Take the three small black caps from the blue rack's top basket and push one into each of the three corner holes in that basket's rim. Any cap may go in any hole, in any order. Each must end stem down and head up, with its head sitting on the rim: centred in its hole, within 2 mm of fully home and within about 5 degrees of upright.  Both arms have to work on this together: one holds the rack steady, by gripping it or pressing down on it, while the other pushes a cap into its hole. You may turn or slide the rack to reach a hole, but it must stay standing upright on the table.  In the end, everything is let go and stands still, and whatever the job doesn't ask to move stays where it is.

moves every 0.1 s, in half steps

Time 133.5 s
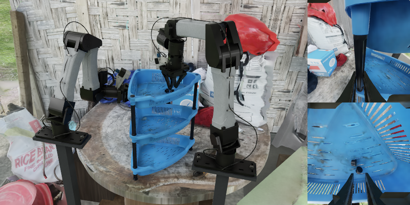C529 R520633520498600507580498560028 L487652546600507497497500400017

R500536502488502495500 L498506500
R500526500492502495500 L498506500
R500524500492500495500 L498506500
R500524500492500495500 L498506500
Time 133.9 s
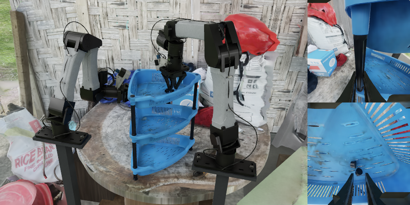C529 R520634521498600505580498559028 L487652546600507497497500400017

R500524500492500495500 L498506500
R500520500494500497500 L498506500
R500514500 L498506500
R500508498 L498506500
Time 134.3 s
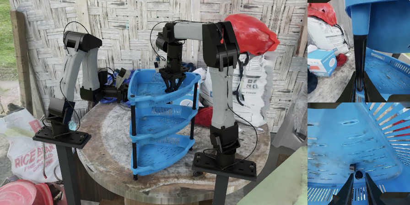C529 R520636521500600503580498560028 L487652546600507497497500400017

R500506498 L498506500
R500506498 L498506500
R500506498 L498506500
R500506498 L498506500
R500506498 L498506500
R500504496 L498506500
R502504496 L498506500
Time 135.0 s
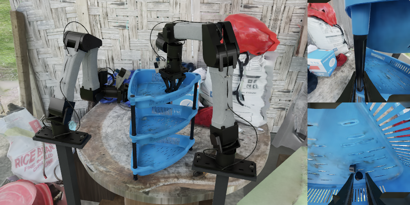C529 R520636521500600503580498560028 L487652546600507497497500400017

R500504496 L498506500
L498506500
L498506500
L498506500
L498506500
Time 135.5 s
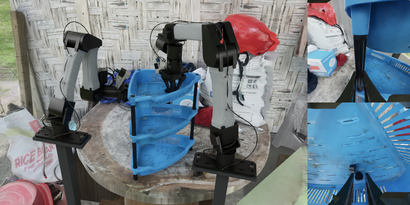C529 R520637520500600503580499560028 L487652546600507497497500400017

R500498500500500500482 L498506500
R500496500500500500482 L498506500
R500472502508500505490 L498506500
R500448502515500509494 L498506500
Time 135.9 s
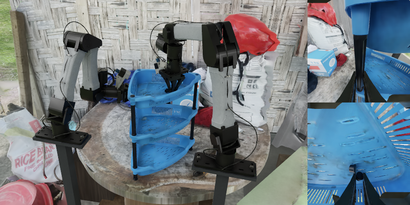C529 R520636520500600503580499560017 L487652546600507497497500400017

R490446521549516515494 L498506500
R480446540580530522494 L498506500
R485456535592544521504 L498506500
R492474523589552519500 L498506500
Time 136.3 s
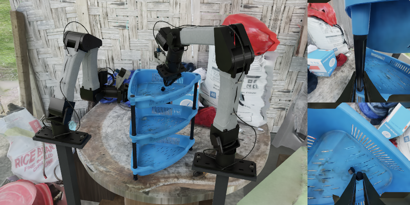C529 R514631528487588545588488547017 L487652546600507497497500400017

R503490526589558517500 L498506500
R511494527589562517500 L498506500
R522496522566552508500 L498506500
R531496515540540502500 L498506500
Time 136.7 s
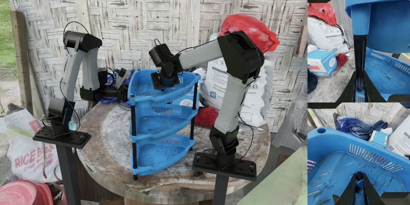C529 R511632533493560580597485520017 L487652546600507497497500400017

R531502509518528496500 L498506500
R522512502507518491500 L498506500
R512514499501510492500 L498506500
R508514497499506494500 L498506500
